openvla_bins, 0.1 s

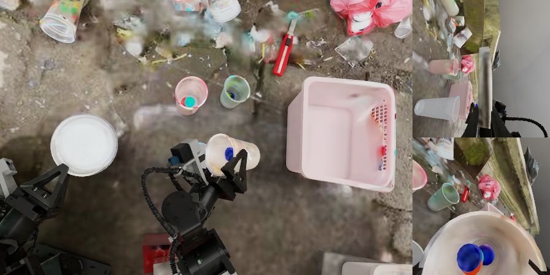R 44 36 625, 48 -76 44, 67 0 -74, 84. L -276 64 567, 55 -80 23, 14 -19 -97, 13. Camera 856, 17 -15 -98

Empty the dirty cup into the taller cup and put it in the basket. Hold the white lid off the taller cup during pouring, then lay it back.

128 129 131 127 129 128 221 128 128 128 128 128 128 33
